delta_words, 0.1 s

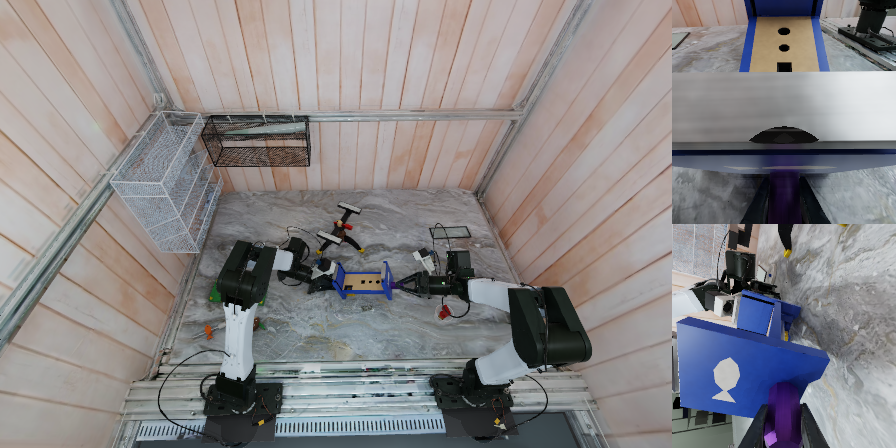R 194 794 399, -92 36 18, 39 90 21, 22. L 1 859 435, 93 31 -19, -19 -2 -98, 20. Camera 880, 0 78 63, 100 0 0

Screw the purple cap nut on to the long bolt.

R down 1 near 1 tipnear 13 cw 5 tipleft 3 close 15 L left 2 down 1 away 2 tipaway 1 close 13
